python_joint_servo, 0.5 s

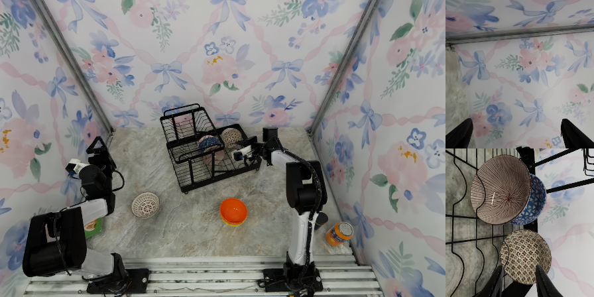R joints 6 121 83 2 -41 -99, 528 -135 122, 52 72 -46, 51 17 84, 36. L joints 13 84 30 59 -5 -84, 413 412 248, 95 30 9, -6 -12 99, 93. Camera -125 -42 895, 64 -2 -77, -1 -100 2
right.servo_j([0.104, 2.114, 1.441, 0.027, -0.720, -1.722])
right.gripper.move(0.036)
left.servo_j([0.222, 1.464, 0.528, 1.037, -0.088, -1.459])
left.gripper.move(0.093)

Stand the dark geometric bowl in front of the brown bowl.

right.servo_j([0.131, 1.795, 1.220, -0.140, -0.622, -1.481])
